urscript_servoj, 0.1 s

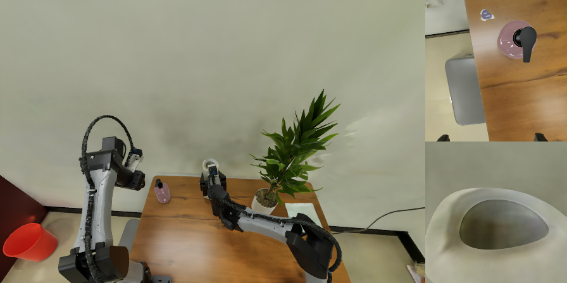R joints 57 114 74 27 42 6, 393 85 206, 96 24 -16, 25 -97 4, 69. L joints 16 87 99 -87 7 22, 291 374 261, 29 -5 -96, -12 -99 1, 57. Camera -57 74 890, 69 1 -72, 5 -100 3
servoj([0.9867, 1.9819, 1.2828, 0.4737, 0.7303, 0.1094]) # right
rq_move(67) # right
servoj([0.2780, 1.5159, 1.7305, -1.5163, 0.1226, 0.3878]) # left
rq_move(98) # left

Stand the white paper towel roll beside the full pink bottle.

servoj([0.9969, 2.0335, 1.3811, 0.5197, 0.4819, 0.0495]) # right
rq_move(96) # right
rq_move(96) # left
